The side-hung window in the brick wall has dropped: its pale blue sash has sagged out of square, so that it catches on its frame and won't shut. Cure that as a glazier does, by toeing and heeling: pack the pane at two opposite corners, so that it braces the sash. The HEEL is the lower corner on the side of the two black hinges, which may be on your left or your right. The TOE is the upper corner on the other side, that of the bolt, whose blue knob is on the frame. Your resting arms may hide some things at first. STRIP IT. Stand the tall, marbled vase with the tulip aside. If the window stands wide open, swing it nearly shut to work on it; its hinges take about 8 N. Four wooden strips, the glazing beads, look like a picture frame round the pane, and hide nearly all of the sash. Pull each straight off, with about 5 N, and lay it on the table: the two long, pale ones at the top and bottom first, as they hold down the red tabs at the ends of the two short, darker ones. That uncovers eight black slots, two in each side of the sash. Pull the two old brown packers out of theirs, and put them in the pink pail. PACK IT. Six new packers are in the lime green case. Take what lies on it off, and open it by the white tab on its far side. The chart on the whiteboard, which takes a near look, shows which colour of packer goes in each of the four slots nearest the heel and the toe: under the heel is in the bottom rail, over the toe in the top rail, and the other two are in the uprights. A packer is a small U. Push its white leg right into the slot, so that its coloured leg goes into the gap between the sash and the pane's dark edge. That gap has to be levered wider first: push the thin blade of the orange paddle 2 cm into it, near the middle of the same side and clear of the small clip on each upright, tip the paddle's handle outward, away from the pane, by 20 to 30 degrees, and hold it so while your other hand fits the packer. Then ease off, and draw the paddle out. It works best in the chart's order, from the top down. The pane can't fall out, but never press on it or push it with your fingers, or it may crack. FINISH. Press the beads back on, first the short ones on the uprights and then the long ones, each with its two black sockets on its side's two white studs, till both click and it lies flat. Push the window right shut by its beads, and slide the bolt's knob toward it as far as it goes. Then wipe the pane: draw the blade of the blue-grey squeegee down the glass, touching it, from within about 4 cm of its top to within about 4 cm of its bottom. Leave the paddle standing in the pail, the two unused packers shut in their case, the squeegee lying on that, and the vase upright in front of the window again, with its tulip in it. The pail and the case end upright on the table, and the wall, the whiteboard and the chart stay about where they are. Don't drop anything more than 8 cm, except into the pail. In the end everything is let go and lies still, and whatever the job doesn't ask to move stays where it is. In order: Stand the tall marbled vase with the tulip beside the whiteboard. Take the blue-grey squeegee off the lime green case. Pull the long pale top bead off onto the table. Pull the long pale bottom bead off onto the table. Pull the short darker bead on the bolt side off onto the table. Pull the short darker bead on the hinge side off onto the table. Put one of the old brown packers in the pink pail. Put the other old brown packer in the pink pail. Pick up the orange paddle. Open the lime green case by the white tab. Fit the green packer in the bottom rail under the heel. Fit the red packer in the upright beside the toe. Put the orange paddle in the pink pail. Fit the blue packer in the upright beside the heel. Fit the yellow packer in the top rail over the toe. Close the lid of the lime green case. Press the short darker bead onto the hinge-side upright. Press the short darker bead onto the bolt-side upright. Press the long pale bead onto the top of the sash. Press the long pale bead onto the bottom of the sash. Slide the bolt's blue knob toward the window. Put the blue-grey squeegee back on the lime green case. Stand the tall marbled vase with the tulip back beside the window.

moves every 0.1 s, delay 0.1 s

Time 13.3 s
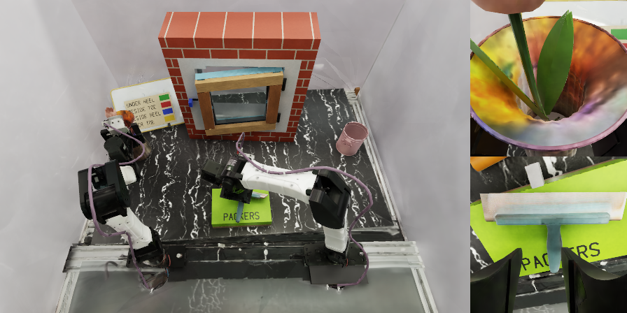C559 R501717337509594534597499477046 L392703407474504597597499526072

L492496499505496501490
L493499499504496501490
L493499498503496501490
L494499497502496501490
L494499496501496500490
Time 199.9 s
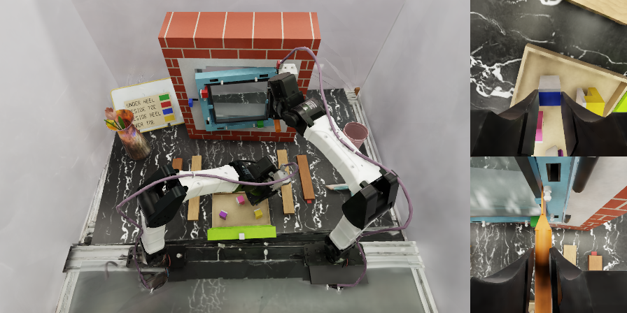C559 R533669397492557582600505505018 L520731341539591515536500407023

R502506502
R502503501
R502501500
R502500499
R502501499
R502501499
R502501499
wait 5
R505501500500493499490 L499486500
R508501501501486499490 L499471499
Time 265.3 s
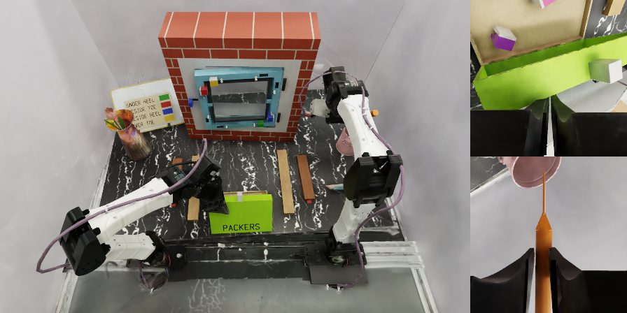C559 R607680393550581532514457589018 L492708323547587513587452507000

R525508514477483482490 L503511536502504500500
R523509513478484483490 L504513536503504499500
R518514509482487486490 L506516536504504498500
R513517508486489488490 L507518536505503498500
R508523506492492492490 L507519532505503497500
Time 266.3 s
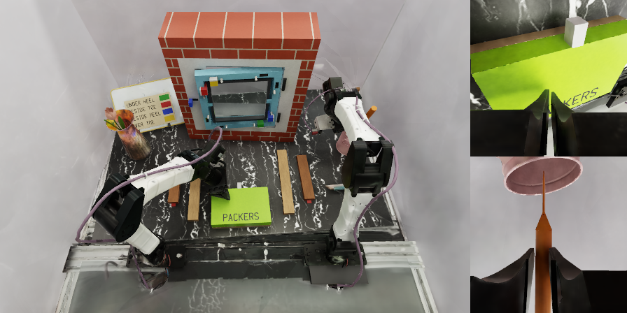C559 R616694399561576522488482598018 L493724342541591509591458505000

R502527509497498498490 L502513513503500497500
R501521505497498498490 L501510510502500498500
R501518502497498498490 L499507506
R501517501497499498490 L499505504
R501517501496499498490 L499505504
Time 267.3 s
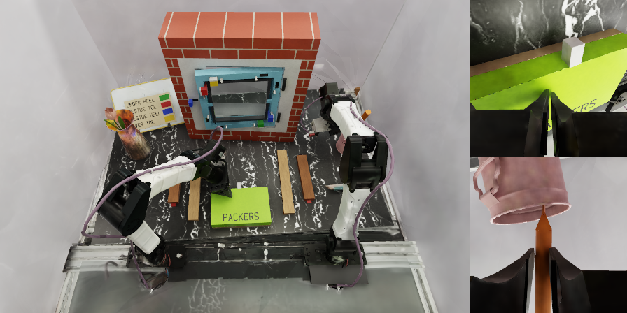C559 R616703404561576524488480597018 L494727345544589511589455503000

R501512497495499498490 L498504501
R501511496495499498490 L498504501
R501510496495498498490 L498504501
R501509496495498498519 L497504501
R501508496496499498519 L497504501
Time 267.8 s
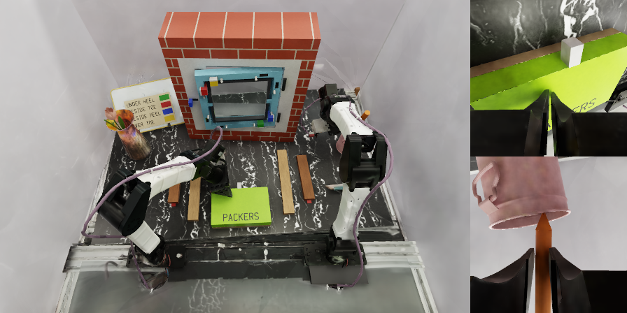C559 R617705404561576523487481597018 L494727345545589510589454503000

R500505497497499498518 L497504501
R500503498 L497504501
R499502499 L497504501
L497504501
L497504501
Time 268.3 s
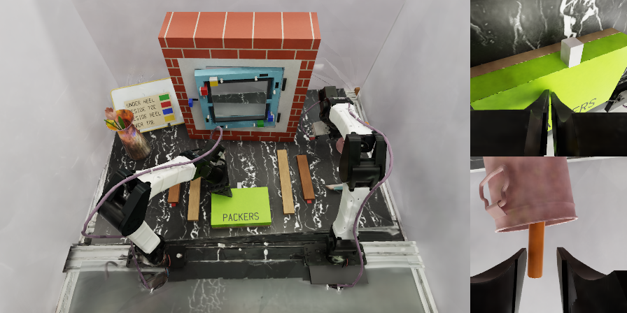C559 R617706403563575521487484598035 L494727345545589510589454503000

L497504501
L497504501
L497504501
L497504501
L497504501
L497504501
L497504501
L497504501
L497504501
L497504501
L497504501
L497504501
L497504501
R500487500 L495490501
R500473500 L494477502
R500464500 L481470506500500506540
R499456500 L470464511500500508540
R499462497 L466464511499500508540
R499466493 L459469508498501509528
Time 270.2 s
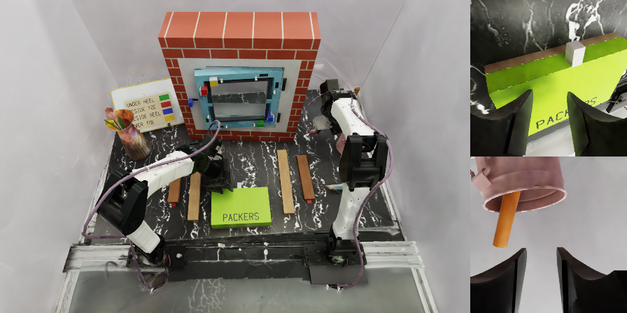C559 R617698405563575523486482597035 L490723349541591512591459504040

R500467492 L456472504497502511525
R500466492 L454473504497503511515
R501469488499504502530 L453477505496503512500
R501474482500506504530 L452482505496503512500
R502480477500509505522 L451487504494503513500
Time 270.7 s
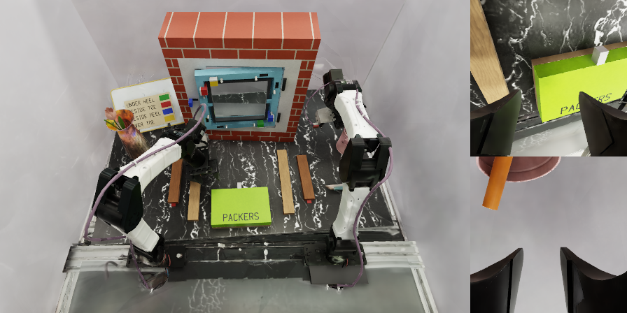C559 R617688404563575522487482597054 L474716356530595512595469504066

R503487471501513507500 L450492504494503513500
R504488466503516509500 L451493505494504513500
R505488463505518510500 L452494506495504513500
R505488461506519510500 L453496506495504512500
R503484461508520510500 L454499507496503512500
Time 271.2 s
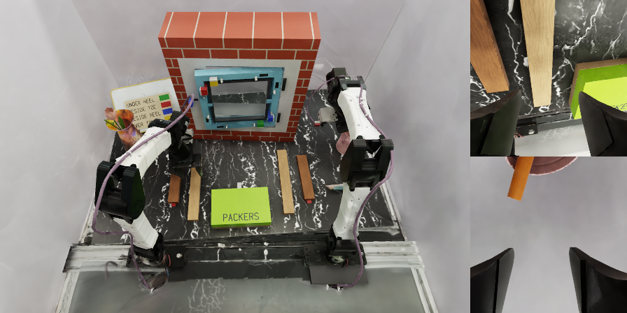C559 R618687396561578513501483598065 L456718362517598507598483504066

R501481460509520510500 L455501507496503512500
R498483458509522511500 L458507507496503511500
R496486457509523512500 L460511508497503511500
R495488463508520510500 L471508505498502508500
R491492464508521511500 L482513505499502506500
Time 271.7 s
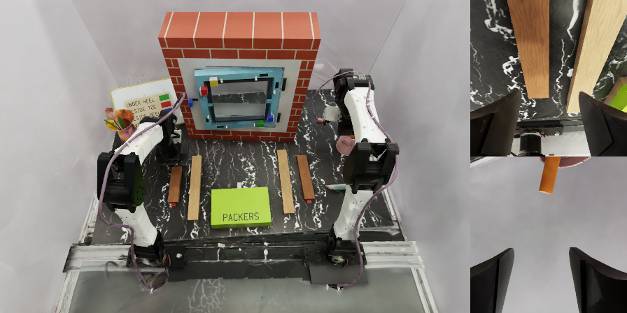C559 R619686385554584505526478594065 L439725366503600501600497503066

R488496462508523512500 L492520503500502503500
R483501461508526513500 L497516500
R480505460508528514500 L498509498
R476507463509529514500 L499497500
R473510465509530515500 L499492500
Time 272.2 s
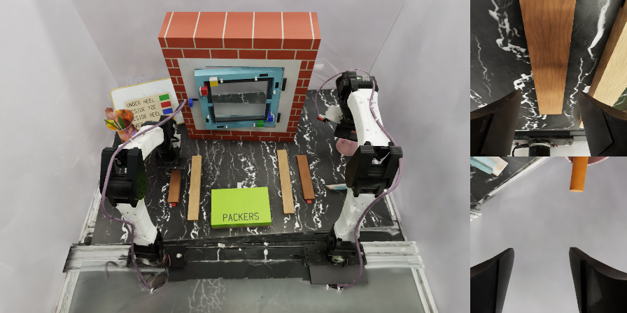C559 R615688377546589499548476584065 L437732367501600501600499500066

R469512468509530515500 L499492498
R466513471509530515500 L499492497
R461516475509530515500 L499492496
R458518480510530515500 L499492496
R454520487511529514500 L500492497
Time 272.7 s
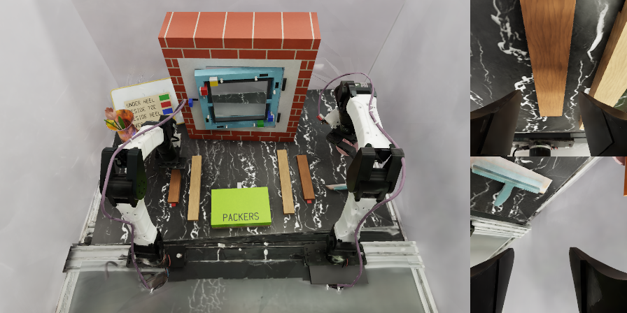C559 R604697366530595491577481560065 L437732367501600501600499500066

R452521493511528514500 L500493498
R461515497511523511500 L500493500
R461515500510522511500 L500494502
R460516501510522510500 L501496503
R459517502510521510500 L501499503
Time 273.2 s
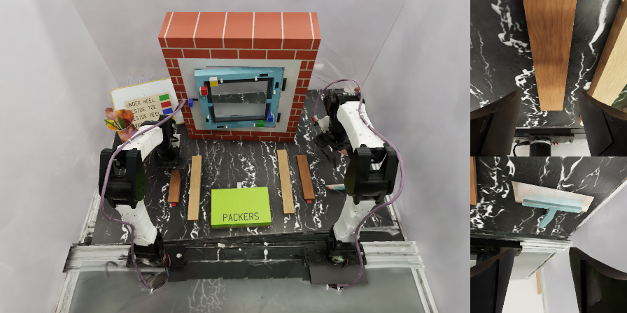C559 R593707365519598491591486540065 L437730366501600500600499500066

R456519504510521511500 L501500502
R456519506510521511500
R455519508510521511500
R458520508509520511500
R463520508508518510500
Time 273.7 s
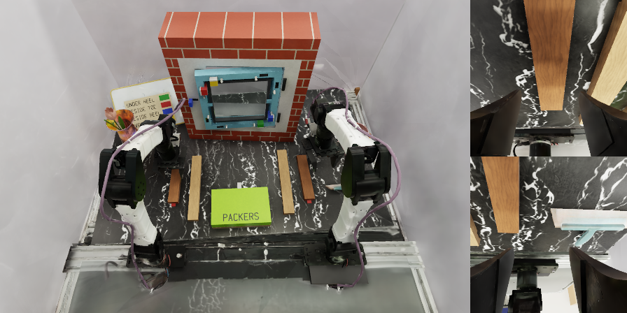C559 R579717365510599494598492521065 L437730366501600501600499500066

R469518507507516509500
R474514507506513508500
R481513506505509506500
R486512505504507505500
R490512503502505504500
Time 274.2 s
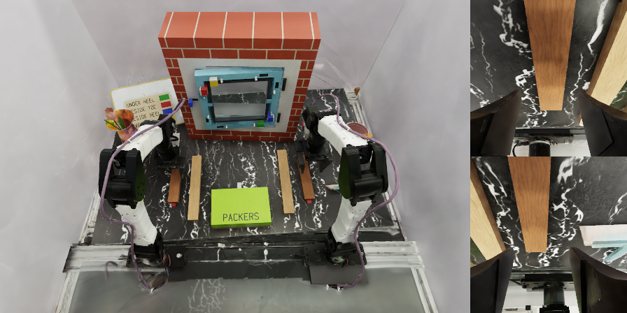C559 R571725366504600498600496507065 L437730366501600501600499501066

R492510502501504504500
R492510501501503504500
R492510500500502503500
R493510499500502503500
R493509500500502503500
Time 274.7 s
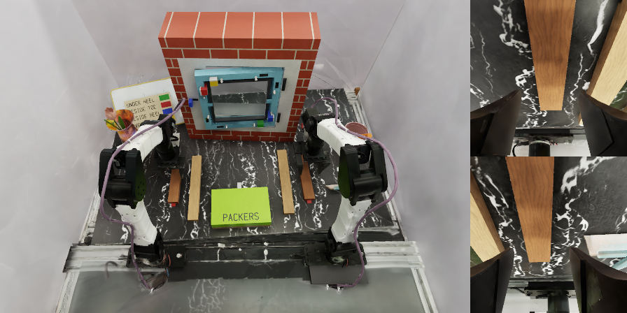C559 R570729367503600500600497505065 L437729366501600501600499501066

R493506499500502503500
R493503499500502503500
R493501499500502503500
R494500499499502503500
R494500498499502503500
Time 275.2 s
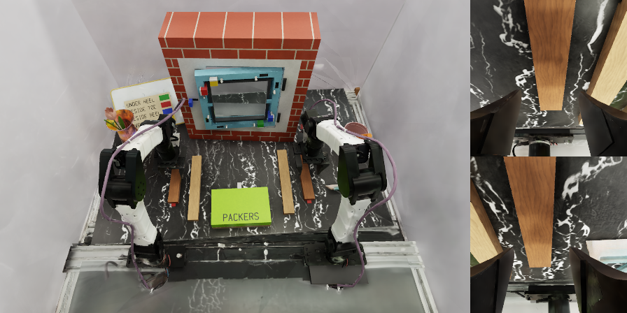C559 R570730367503600501600497505065 L437729366501600501600499501066

R494500498499502503500
R495500498
R496500498
R498500498
hold
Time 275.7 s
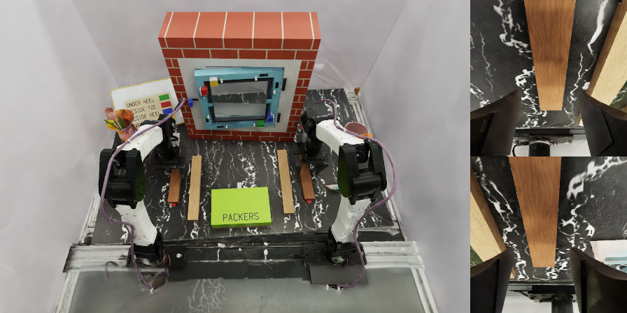C559 R569730367500600500600500503065 L437729366501600501600499501066

hold
hold
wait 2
R500505501 L500507501
R499511501 L500513501
R498515502 L500517501
